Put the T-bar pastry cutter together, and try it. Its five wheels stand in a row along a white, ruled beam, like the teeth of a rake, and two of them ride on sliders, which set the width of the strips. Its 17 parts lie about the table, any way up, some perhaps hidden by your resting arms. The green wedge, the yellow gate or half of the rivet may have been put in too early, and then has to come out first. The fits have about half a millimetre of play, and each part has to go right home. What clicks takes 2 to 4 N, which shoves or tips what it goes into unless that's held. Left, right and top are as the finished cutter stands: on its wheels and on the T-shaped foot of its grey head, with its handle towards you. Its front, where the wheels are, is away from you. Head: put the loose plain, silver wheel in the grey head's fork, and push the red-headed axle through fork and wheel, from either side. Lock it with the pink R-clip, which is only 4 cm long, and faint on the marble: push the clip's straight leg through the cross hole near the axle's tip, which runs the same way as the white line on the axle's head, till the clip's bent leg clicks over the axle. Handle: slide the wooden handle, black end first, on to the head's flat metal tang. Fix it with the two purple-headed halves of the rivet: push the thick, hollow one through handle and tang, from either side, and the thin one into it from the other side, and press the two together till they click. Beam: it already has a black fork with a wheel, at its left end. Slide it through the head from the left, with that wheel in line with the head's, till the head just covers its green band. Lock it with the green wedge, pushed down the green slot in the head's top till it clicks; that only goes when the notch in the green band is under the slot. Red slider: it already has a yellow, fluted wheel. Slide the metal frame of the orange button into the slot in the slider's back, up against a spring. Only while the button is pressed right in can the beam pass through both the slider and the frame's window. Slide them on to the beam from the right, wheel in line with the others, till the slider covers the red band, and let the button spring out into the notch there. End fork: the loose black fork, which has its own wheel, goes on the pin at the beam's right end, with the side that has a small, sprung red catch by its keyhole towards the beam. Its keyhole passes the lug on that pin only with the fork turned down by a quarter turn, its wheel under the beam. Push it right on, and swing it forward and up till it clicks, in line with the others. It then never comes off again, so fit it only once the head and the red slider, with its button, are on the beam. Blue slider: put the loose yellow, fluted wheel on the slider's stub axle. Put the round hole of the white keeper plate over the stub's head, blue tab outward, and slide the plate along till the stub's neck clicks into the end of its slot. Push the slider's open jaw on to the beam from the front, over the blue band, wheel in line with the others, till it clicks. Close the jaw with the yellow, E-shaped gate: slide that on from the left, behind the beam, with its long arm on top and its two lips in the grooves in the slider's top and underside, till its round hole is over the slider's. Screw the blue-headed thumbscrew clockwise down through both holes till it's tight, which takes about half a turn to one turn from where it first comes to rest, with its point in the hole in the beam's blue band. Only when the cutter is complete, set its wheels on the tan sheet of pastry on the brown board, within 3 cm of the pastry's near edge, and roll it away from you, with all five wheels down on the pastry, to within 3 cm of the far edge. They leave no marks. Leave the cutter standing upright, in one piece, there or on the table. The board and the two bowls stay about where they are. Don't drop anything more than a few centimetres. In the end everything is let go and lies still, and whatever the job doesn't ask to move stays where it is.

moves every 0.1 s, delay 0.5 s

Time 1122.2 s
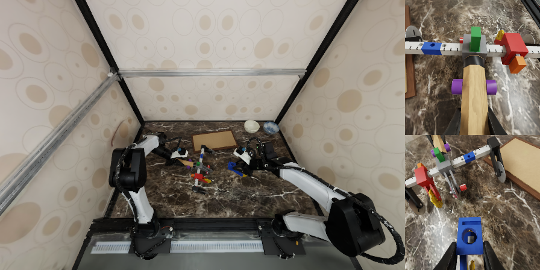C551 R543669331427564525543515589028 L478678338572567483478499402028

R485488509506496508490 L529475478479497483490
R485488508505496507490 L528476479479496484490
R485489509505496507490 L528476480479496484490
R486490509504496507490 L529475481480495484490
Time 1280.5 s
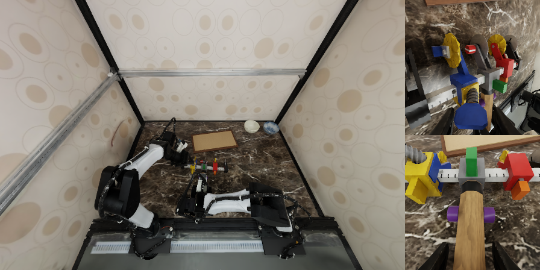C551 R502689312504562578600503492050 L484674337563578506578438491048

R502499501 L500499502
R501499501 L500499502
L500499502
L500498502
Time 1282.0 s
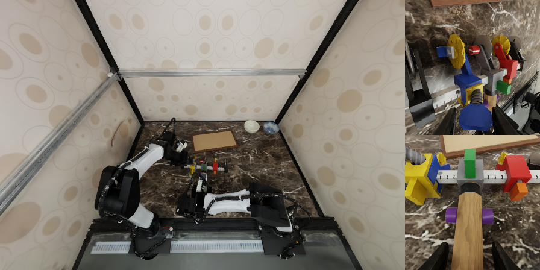C551 R502688312505561579600502492050 L483674337561579507579440491041

L500499501501500500495
L500499501501500500495
L500499501501500500506
hold
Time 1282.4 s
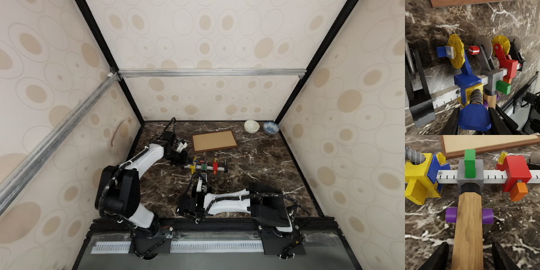C551 R502688312505561579600502492050 L483674337561579507579440491034

hold
hold
R500499500500500500460
R500499500500500500460
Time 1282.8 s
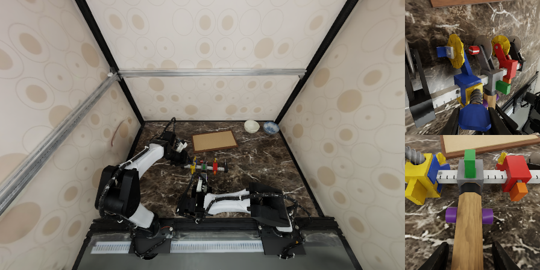C551 R502688312505561579600502492050 L483674337561579507579440491034

R500499500500500500470
R500499500500500500473
R500499500500500500473
R500499500500500500473
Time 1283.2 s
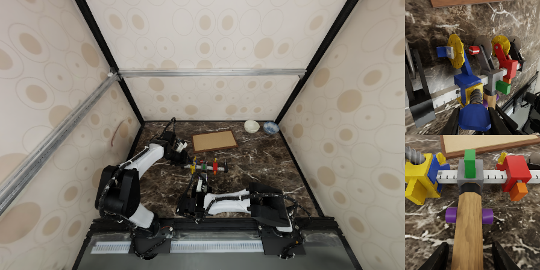C551 R502688312505561579600502492031 L483674337561579507579440491034

hold
hold
hold
hold
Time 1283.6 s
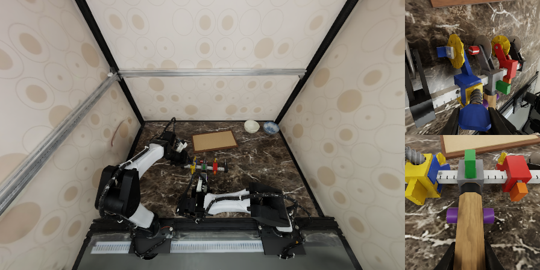C551 R502688312505561579600502492028 L483674337561579507579440491034

L500499500499496502500
L500498500497493504500
L500497499495489506500
L500496499493486507500
L500495499492483508500
L500494499492481509500
L499494499491480510500
L498494499491479511500
L498494499490478511500
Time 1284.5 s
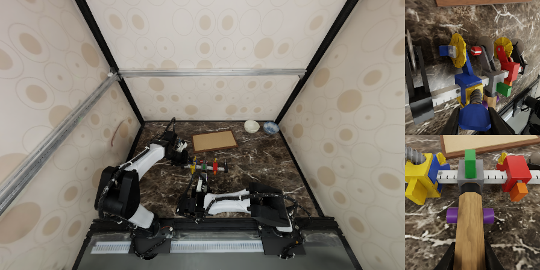C551 R502688312505561579600502492028 L484674337556582508583444498034

L498496498490477512500
L498497498489476512500
L497500497488476513500
L495505496486475514500
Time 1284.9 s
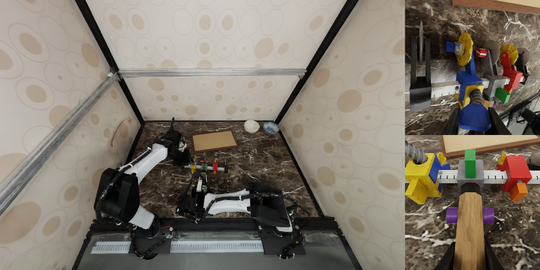C551 R502688312505561579600502492028 L485673337546588511587452515034

L494508494485475515500
L493508494485474516500
L492507494486474516500
L492507494486474517500
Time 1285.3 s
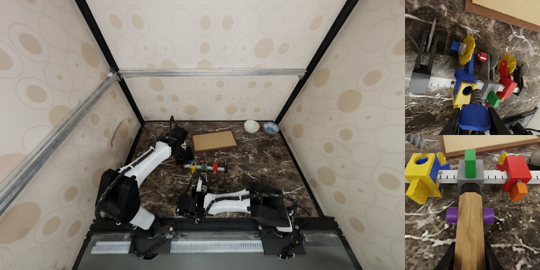C551 R502688312505561579600502492028 L487668338536592515586461534034

L492507492485474518500
L491508491486477517500
L490508490487480516500
L488508488488482514500
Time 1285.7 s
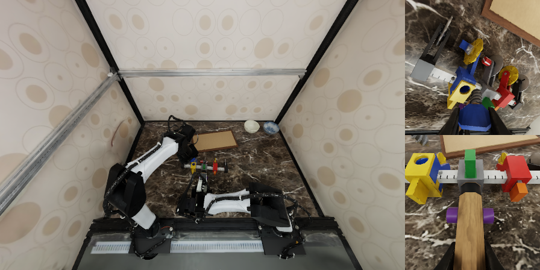C551 R502688312505561579600502492028 L489668340523597512580474555034

L488507489488484514500
L489507489490488511500
L489508489491492509500
L488508488493495508500
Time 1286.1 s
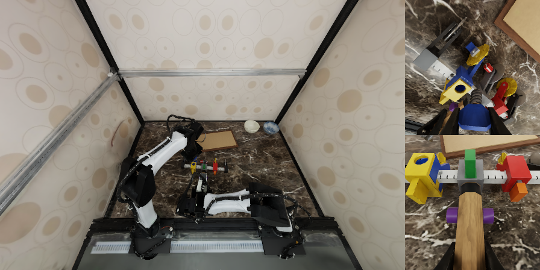C551 R503688312505561579600502492028 L491668341510599508569488571034

L489507489494497507500
L491507490494498506500
L491507491494498506500
L491507490494498506500
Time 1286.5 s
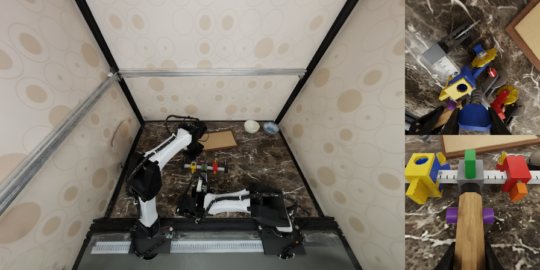C551 R503688312505561579600502492028 L491668341503600503561495579034

L492507491494499506500
L492507491494499506500
L492507491495499506500
L492507491495499506500
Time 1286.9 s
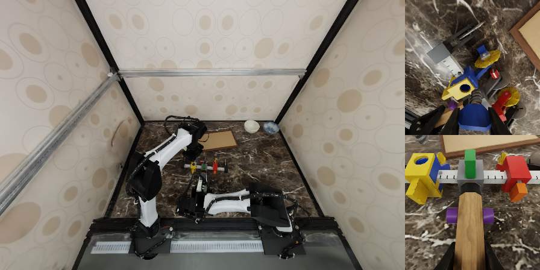C551 R503688312505561579600502492028 L490668340502600503560497580034

L492507491495499505500
L491507491494499505500
L491507492494498505500
L491507492495499505500
L492504490490499505500
L493502488486500505500
L493502488486500504500
L492505485487500504500
L491507483489500504500
L491506486491499504500
L492506489492499504500
L492506489492499504500
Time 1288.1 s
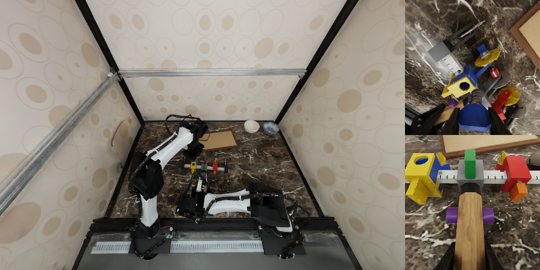C551 R503688312505561579600502492028 L491667341502600500560499580034

L492506490492499504500
L492507490492499504500
L492507490492499504500
L492507490492499504500
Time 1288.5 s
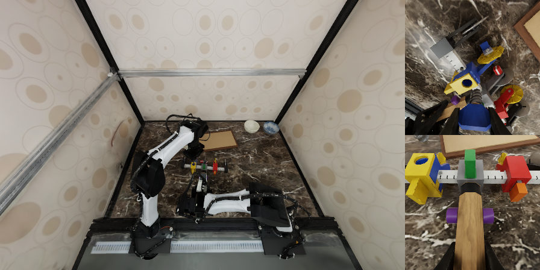C551 R503688312505561579600502492028 L491667340501600497561502580034

L492507490493499504500
L492506490493499503500
L492506490493499503500
L492506490493499503500
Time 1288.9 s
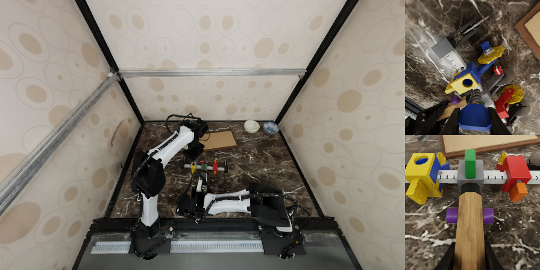C551 R503688312505561579600502492028 L491667340501600496561502580034

L492506490493499503500
L491507491493499504500
L491507492494499505500
L492506494496499505500
L493504496497499504500
L493504497497500503500
L494504497497500503500
L494504497498500503500
L494504497498499503500
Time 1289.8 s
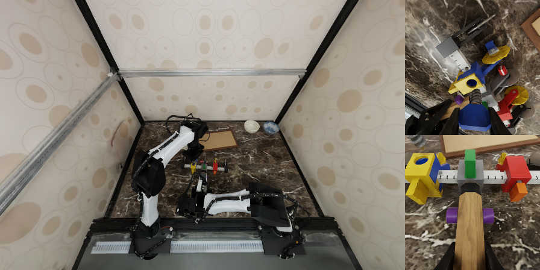C551 R503688312505561579600502492028 L490668338499600493560506580034

L494504497498499503500
L494504497498499503500
L494504497498500503500
L494504497498500503500
L494504497498500503500
L494504497498499503500
L494504497498499503500
L494503498498500503500
L495503498498500503500
L495503498498500503500
L496502499
L496502499
L496501500
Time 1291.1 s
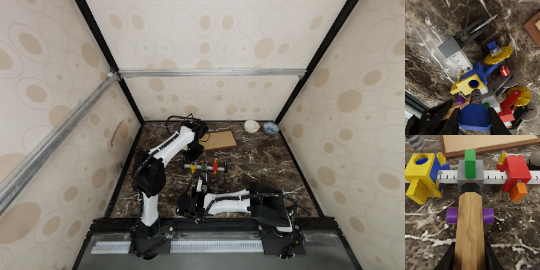C551 R503688312505561579600502492028 L490668338499600493560507579034

L497501500
L497501500
L497501500
L497501500
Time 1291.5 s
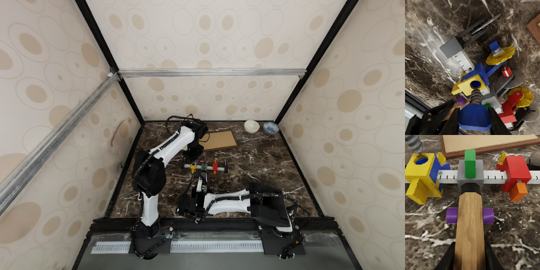C551 R503688312505561579600502492028 L489668337498600491560508579034

L497501500
L497501500
L497501500
L497501501
L498500501
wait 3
L500498501
L500499501
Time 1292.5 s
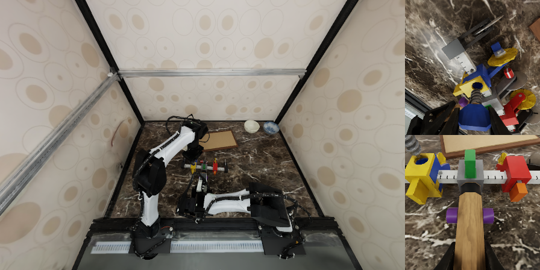C551 R503688312505561579600502492028 L489669337496599490560510579034

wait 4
L500500501
L501501502
L501503502500500498500
L501504502
L502505502
L503506501
L504506500
L503506500
L503505500
L503505499
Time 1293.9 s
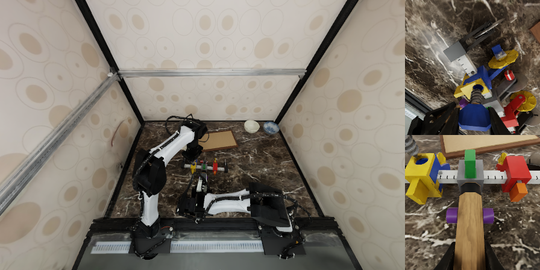C551 R502688312505561579600502492028 L488669338496599491560510580034

L503505499
L503505499
L503504499
L503504499
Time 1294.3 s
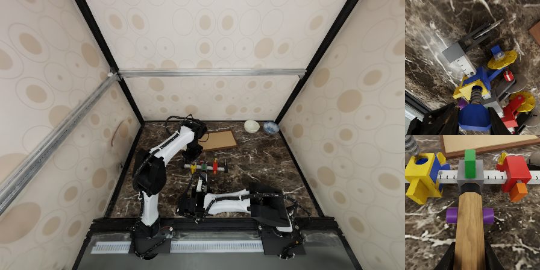C551 R502688312505561579600502492028 L488669338496600491560509580034

L503504499
L503504499
L503504499
L503504499
L503504499
L503503499
L503502500
L503501500
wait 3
L501501499
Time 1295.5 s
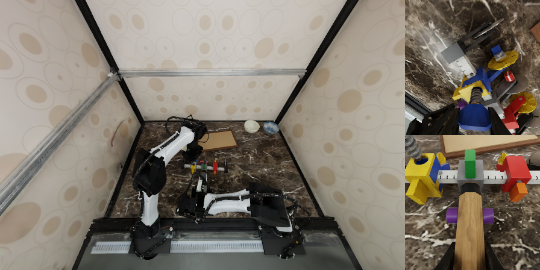C551 R502688312505561579600502492028 L488670338497600491560509580034

L501502499
L501503499
L501504499
L501504499
L501504500
L501503500
L501503500
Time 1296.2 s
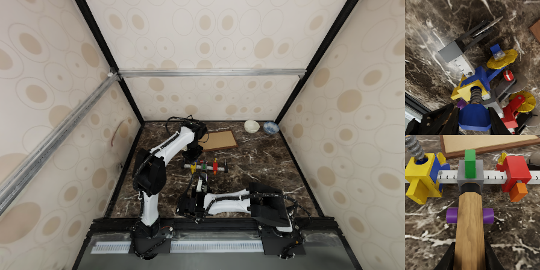C551 R502688312505561579600502492028 L488671338498600491560509579034

L501502499
hold
hold
hold
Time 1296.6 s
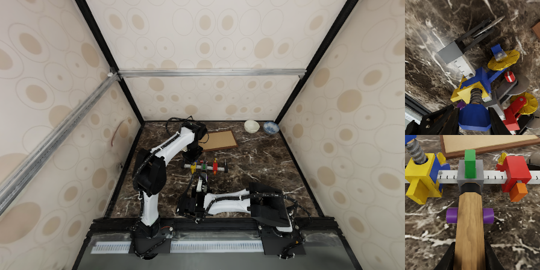C551 R502688312505561579600502492028 L489672338498600491560509579034

hold
hold
L500501500
L500502500
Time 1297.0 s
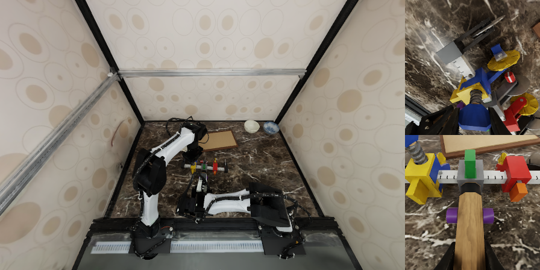C551 R502688312505561579600502492028 L489672338498600490560509579034

L500503500
L500503500
L500503501
L500503501
L501503501
L501503500
L500503501
L500503501
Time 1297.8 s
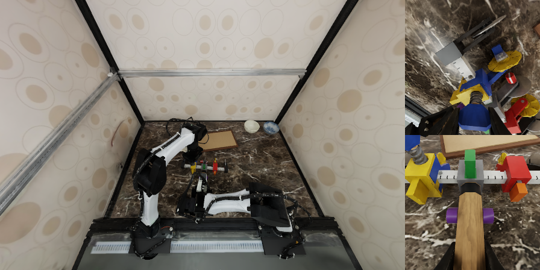C551 R502688312505561579600502492028 L488673338498599490560509579034

L500502501
hold
hold
hold
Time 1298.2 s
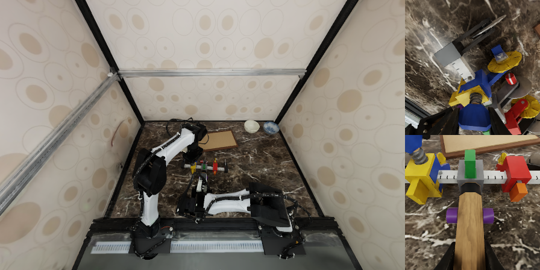C551 R502688312505561579600502492028 L489674338498600490560509579034

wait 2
L500502500500500499490
hold
L501501500500500499514
L501500500500500499514
L501500500500500499510
hold
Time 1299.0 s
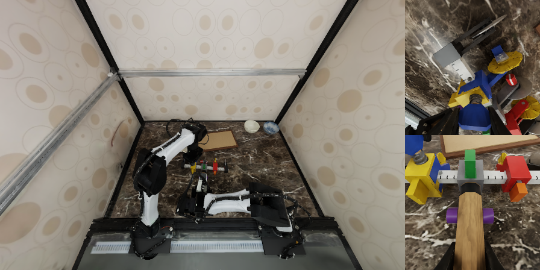C551 R502688312505561579600502492028 L489674338498599490560509579034

hold
hold
L499499500502500500500
L499498500505500500500
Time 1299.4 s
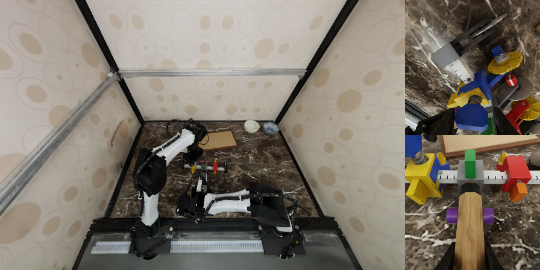C551 R502688312505561579600502492028 L489675338498600491560509579046

L499497501507500500500
L499493504511499499500
L499487507512499499500
L500486507512499499500
L501488507510499500500
